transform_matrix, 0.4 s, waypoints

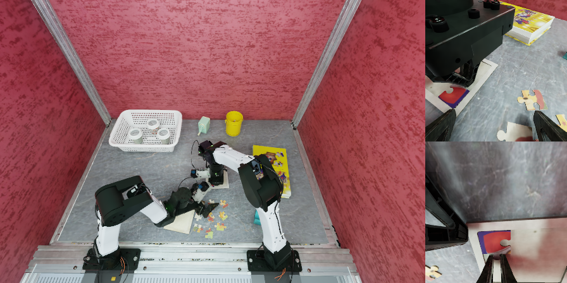R 318 -88 15, -4 -2 -100, 100 -3 -4, 8. L 247 -63 19, 48 -77 -41, -83 -55 6, 93. Camera -118 -66 866, 63 0 -78, 1 -100 1
right matrix: 0.026 0.999 -0.041 0.318 0.999 -0.027 -0.022 -0.088 -0.023 -0.041 -0.999 0.015; gripper: 0.008
left matrix: 0.270 -0.833 0.483 0.247 -0.316 -0.550 -0.773 -0.063 0.909 0.056 -0.412 0.019; gripper: 0.093

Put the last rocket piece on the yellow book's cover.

right matrix: 0.026 0.999 -0.037 0.320 0.999 -0.027 -0.019 -0.088 -0.020 -0.037 -0.999 0.034; gripper: 0.001
left matrix: 0.292 -0.832 0.472 0.245 -0.340 -0.552 -0.762 -0.061 0.894 0.062 -0.443 0.010
